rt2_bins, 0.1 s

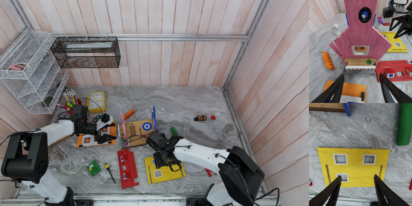R 185 -123 58, 18 0 -98, 19 -98 3, 68. L 325 144 108, 16 -85 -51, -98 -19 1, 77. Camera -124 -62 877, 64 -1 -77, -1 -100 0

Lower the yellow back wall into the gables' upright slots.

0 128 128 128 128 128 128 69 128 128 128 128 128 128 45
